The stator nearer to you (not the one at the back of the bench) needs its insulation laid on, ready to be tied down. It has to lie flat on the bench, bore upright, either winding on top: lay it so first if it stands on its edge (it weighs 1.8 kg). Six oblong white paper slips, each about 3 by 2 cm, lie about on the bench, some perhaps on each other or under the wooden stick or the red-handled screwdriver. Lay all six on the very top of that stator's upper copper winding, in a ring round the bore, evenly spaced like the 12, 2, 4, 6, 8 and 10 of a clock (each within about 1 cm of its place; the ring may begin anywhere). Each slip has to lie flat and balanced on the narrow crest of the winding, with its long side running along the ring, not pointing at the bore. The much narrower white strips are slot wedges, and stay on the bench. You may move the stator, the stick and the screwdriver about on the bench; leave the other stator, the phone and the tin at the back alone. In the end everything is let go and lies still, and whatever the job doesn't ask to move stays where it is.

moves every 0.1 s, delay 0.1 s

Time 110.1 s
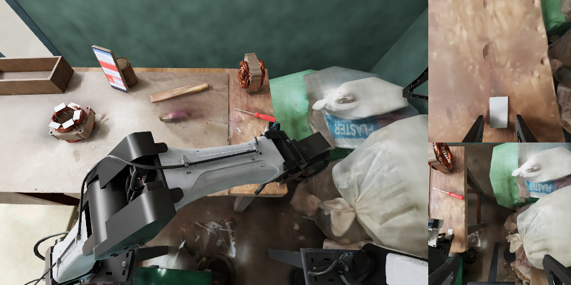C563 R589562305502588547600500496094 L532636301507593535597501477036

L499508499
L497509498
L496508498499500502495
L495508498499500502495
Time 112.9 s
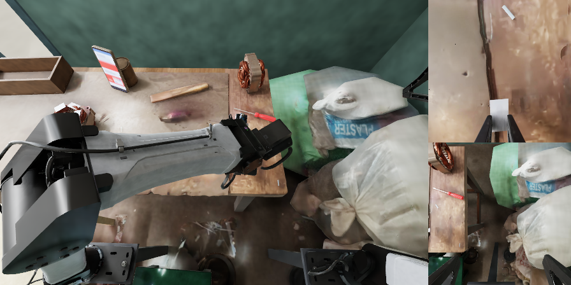C563 R589562305502588547600500496094 L508631304500594535599506486018

L473478510501498495500
L474478511502498494500
L472479509502498495500
L463480509501497495500
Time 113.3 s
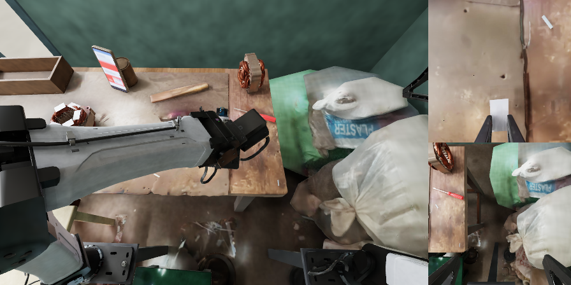C563 R589562305502588547600500496094 L498629307499594535599505490018

L472480509501498495500
L473480509502498495500
L471481508501499495500
L463482508501498496500
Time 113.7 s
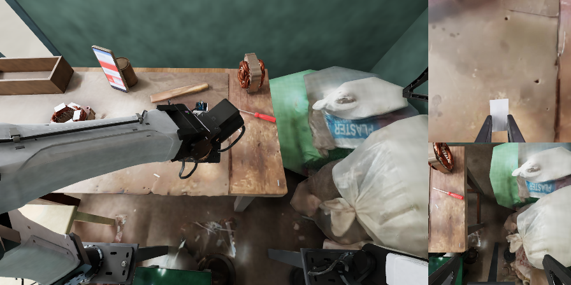C563 R589562305502588547600500496094 L486626309498594535600505495018

L471482508501498496500
L472482508502499496500
L471483507501499496500
L462483508501498496500
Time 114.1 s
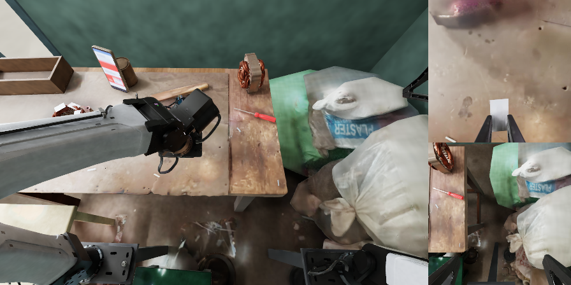C563 R589562305502588547600500496094 L475624312496594535600504499018

L470483508501499496500
L471484506501500496500
L470485506501500497500
L463485506501499497500
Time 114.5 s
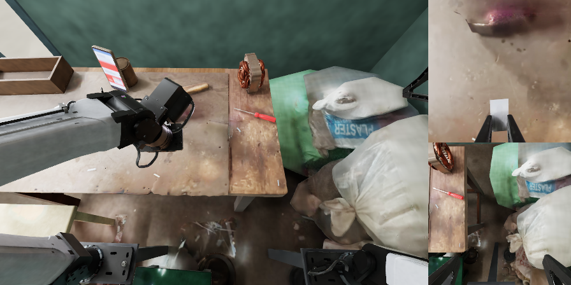C563 R589562305502588547600500496094 L463621315496594535600503504018

L471485506502499497500
L471485505502500497500
L469486505501500497500
L461485506501499497500
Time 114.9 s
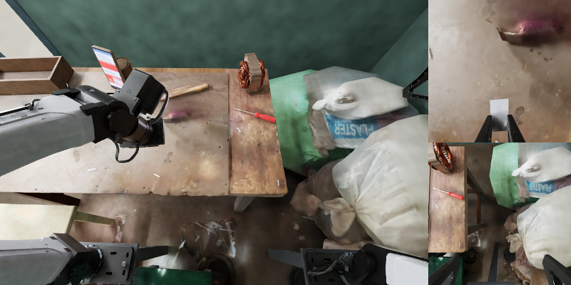C563 R589562305502588547600500496094 L452619318494594535600503508018

L470486505
L472486504501501497500
L471487504501501497500
L463486505501499497500
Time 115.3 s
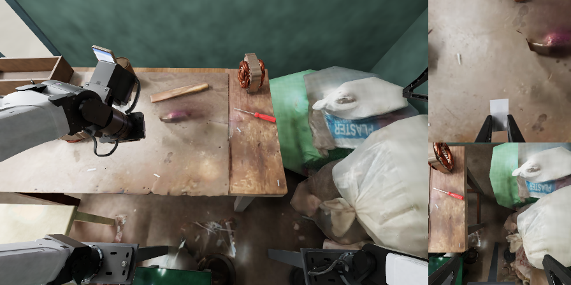C563 R589562305502588547600500496094 L440618320493594534599503513018

L471485504
L473484505502501498500
L472482507503501498500
L464480510503500497500
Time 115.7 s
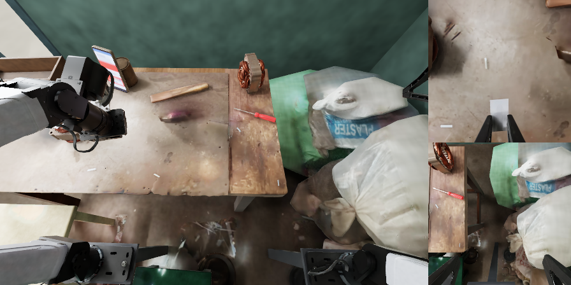C563 R589562305502588547600500496094 L428617321491594532598503517018

L472479511504500497500
L473479512504501498500
L472482512504502498500
L465483513503501498500
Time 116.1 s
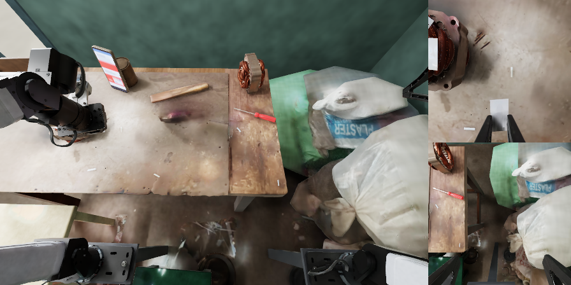C563 R589562305502588547600500496094 L415614324491594532598502522018

L471485511503500498500
L472485512503501498500
L471485512503501498500
L464484514503500498500
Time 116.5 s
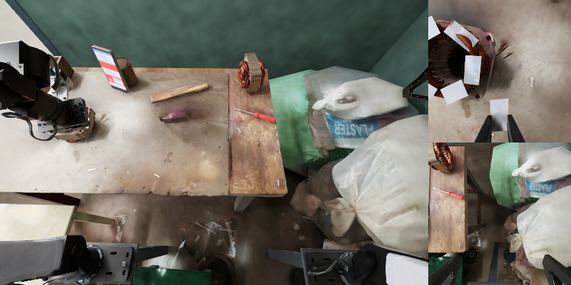C563 R589562305502588547600500496094 L405613326489594532597502525018

L471485511503500498500
L472486511503501498500
L470487511503500498500
L464486513504499498500
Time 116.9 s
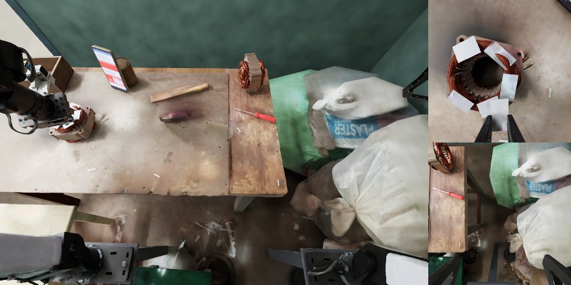C563 R589562305502588547600500496094 L393612329488594531596502529018

L470487512504500498500
L477490511504501498500
L482493510504501498500
L483495509503500498500
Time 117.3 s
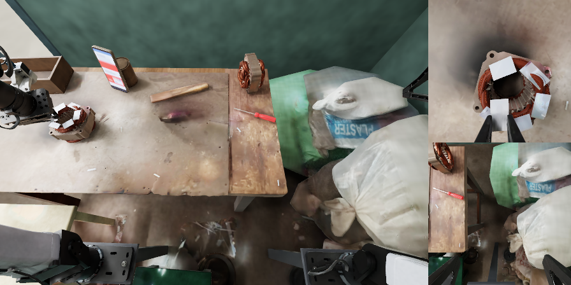C563 R589562305502588547600500496094 L382612331487594530594502533018

L484494509504500499500
L487492510505500499500
L491490510505501499500
L494491510506501499500
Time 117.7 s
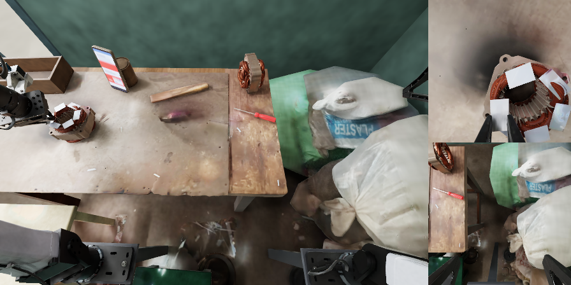C563 R589562305502588547600500496094 L378614331488595528594502535018

L496493511506501500500
L497496509506501500500
L498499508505500499500
L499502507504500499500
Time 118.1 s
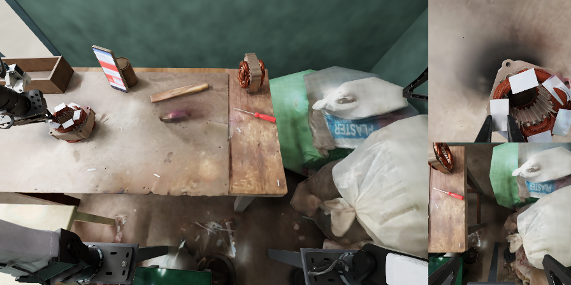C563 R589562305502588547600500496094 L377614332487595530594502535018

L499501505504500499500
L499498505504500499500
L500497505504500499500
L500497504503500499500
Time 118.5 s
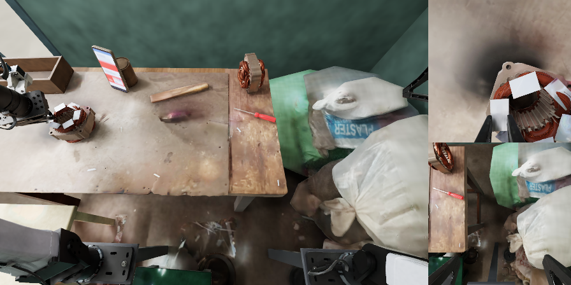C563 R589562305502588547600500496094 L377615333487594530594502535018

L500497503503500498500
L500497503503500498500
L500497503503500498500
L501497503503501498500
L501497503503501498500
L501497503503500498500
L500497503503500498500
L500497503503500498500
L500497503503500498500
L501497503503501498500
L501497503503501498500
L500497503503500498500
L501497503503500498500
L500497503503500498500
L500497503503500498500
L501497503503500498500
L500497503503500498500
L500497503503500498500
L501497503503501498500
L501497503503500498500
L501497503503500498500
L500494504503501498500
L500490506503502498500
L500491506503502498500
L500492507503503498500
L500493506503502499500
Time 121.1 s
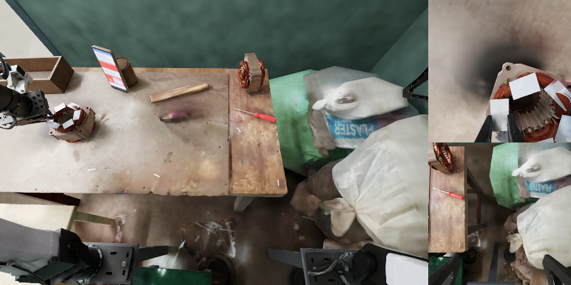C563 R589562305502588547600500496094 L376615333487594530594502535018

L500494506503502499500
L500494506504502498500
L500494506503502498500
L500494506503502498500
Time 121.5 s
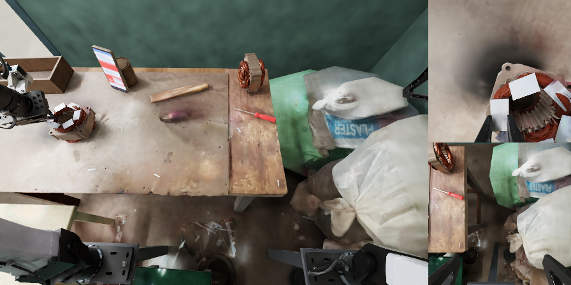C563 R589562305502588547600500496094 L376615333487594530594502534018

L500494505503501498500
L500494505504501498500
L501494505503501498500
L501494505503501498500
L500494505503501498500
L500494505504501498500
L500494505504501498500
L501494505503501498500
L500494505503501499500
L500494505503501499500
L500494505503501499500
L500494505503501499500
L500494505503501499500
L500494505503501499500
L501495505503501499500
L500495504503501499500
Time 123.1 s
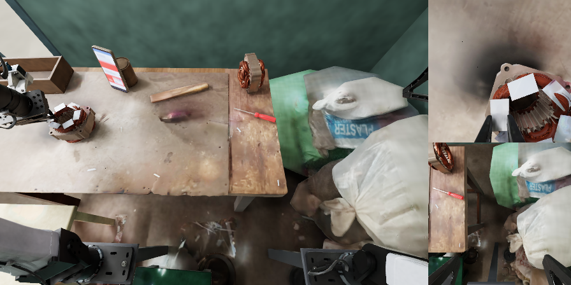C563 R589562305502588547600500496094 L377615334488594531594501533018

L499496503
L498495503
L498496503
L498496503
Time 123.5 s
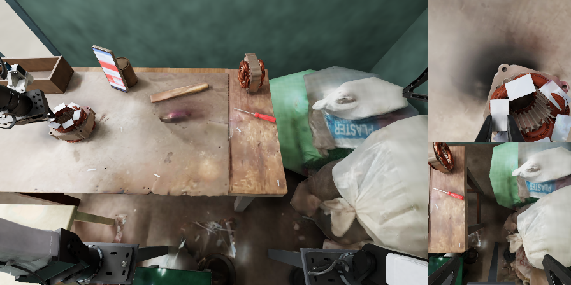C563 R589562305502588547600500496094 L377615334490594532594499533018

L498496503
L498496503
L496495504
L495495504
L495496503
L497499501
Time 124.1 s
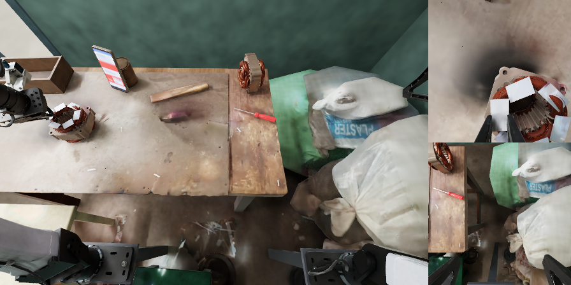C563 R589562305502588547600500496094 L376614335489594533594499533018

L499500500500500500514
L500500500500500500514
L500500500500500500509
hold
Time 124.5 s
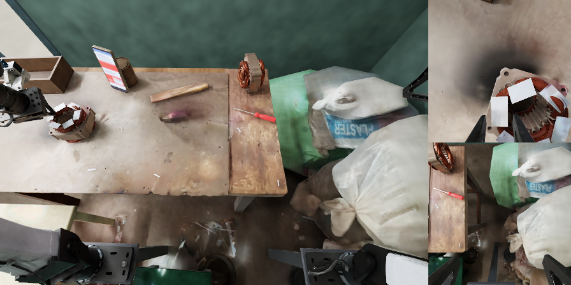C563 R589562305502588547600500496094 L376614335489594533594499533031

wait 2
L500493500
L501486500
L510477493
L519472484
L531474473
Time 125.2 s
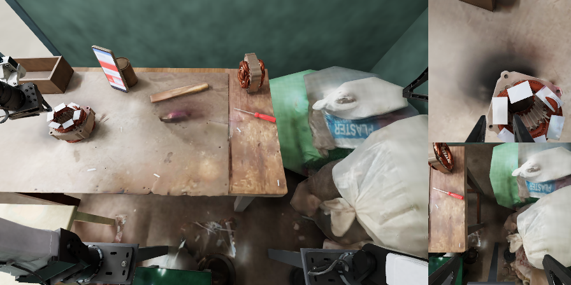C563 R589562305502588547600500496094 L376610335489593534594500533031

L536474469
L537482467
L527492472497497499500
L521498476496497499500
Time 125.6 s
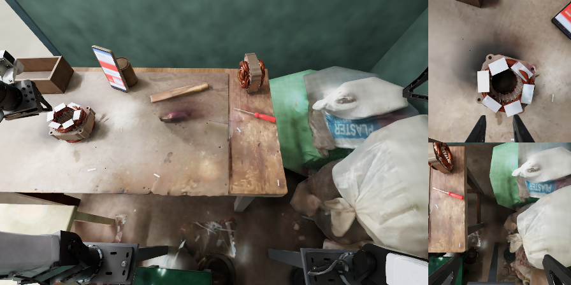C563 R589562305502588547600500496094 L385602329490592537595499530031

L518499478497497500500
L517498478497497500500
L516495479498497501500
L512495482498497501500
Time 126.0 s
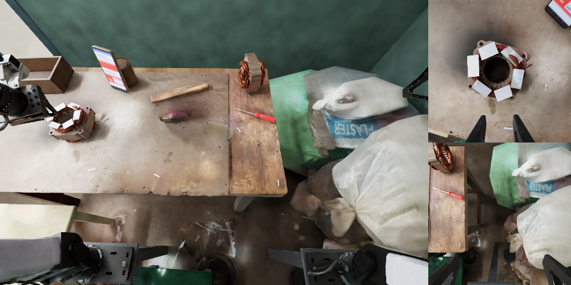C563 R589562305502588547600500496094 L391601325490593535595498531031

L510498484498497501500
L509500484498498501500
L509500484498498501500
L509499484498498501500
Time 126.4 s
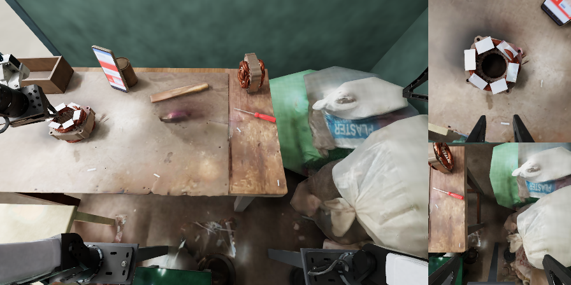C563 R589562305502588547600500496094 L393600323490593535595498531031

L509498485498498501500
L506499487498498500500
L504501488498498500500
L503502489498498500500
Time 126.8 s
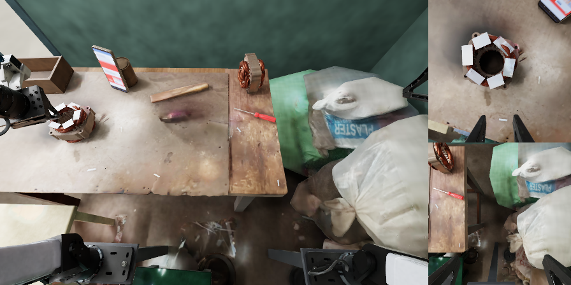C563 R589562305502588547600500496094 L395599322490593535595498531031

L503501490498498501500
L503501490498498501500
L503501490498498501500
L503501490
L502501490
L502501490
L502501490
L502501490
L502501490
L502501490
L502500492
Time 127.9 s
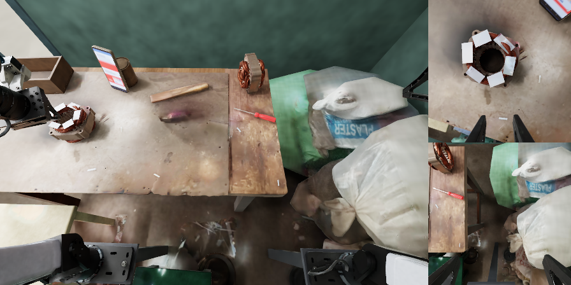C563 R589562305502588547600500496094 L395599321490593534595499532032

L501500495
L500501498
L500502499
hold
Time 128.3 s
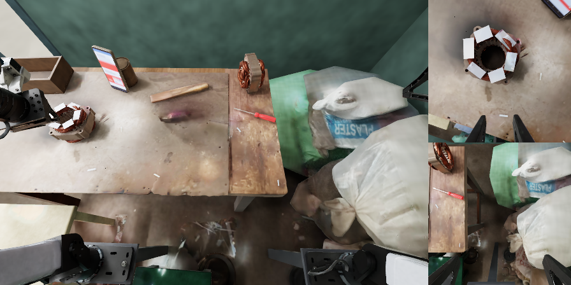C563 R589562305502588547600500496094 L396599319489593534595500533032

hold
L495503504
L489505508
L478510517500500500505
L469513526500501500505
L471509528
L470506532504502501506
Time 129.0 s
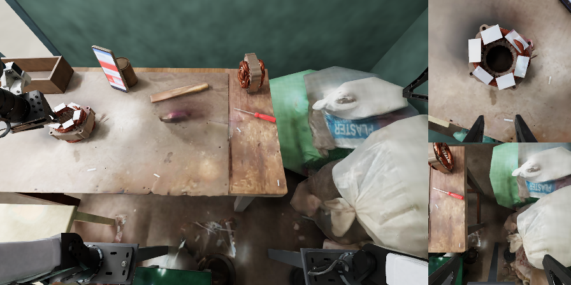C563 R589562305502588547600500496094 L390603322488595529594501535036

L470505533505503501506
L468506534505503500500
L474506528504503500500
L481509523504504500500
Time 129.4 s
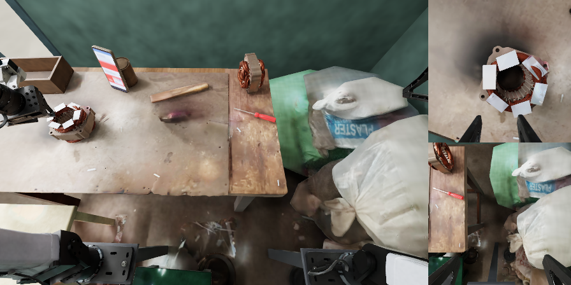C563 R589562305502588547600500496094 L382607329488595530594501535041

L486510520504504500500
L486512519503503500500
L487511517503502500500
L488509516503502500500
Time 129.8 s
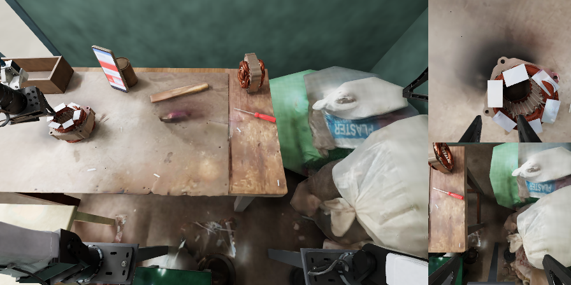C563 R589562305502588547600500496094 L378611332489595530594500534041

L490504515504502501500
L491505513504502500500
L493506511503502500500
L494509510503502500500
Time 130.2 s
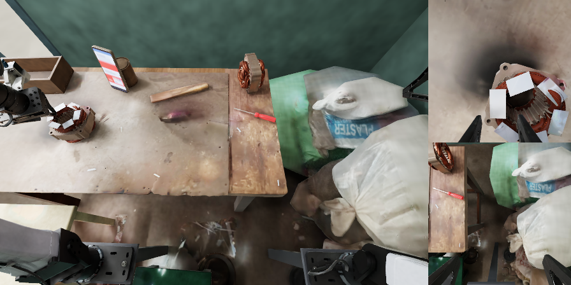C563 R589562305502588547600500496094 L377613334488594531594501534041

L495512508
L496512506
L497511505
L497509505
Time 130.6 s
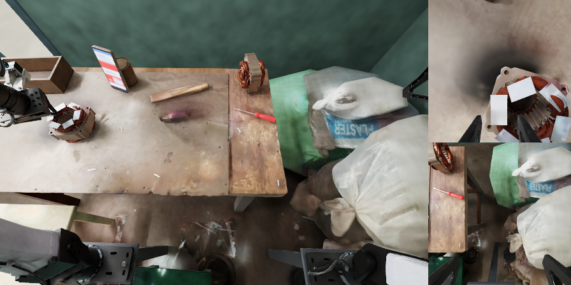C563 R589562305502588547600500496094 L376614335487594533594501533041

L497508505
L497509504
L497509504
L498507503
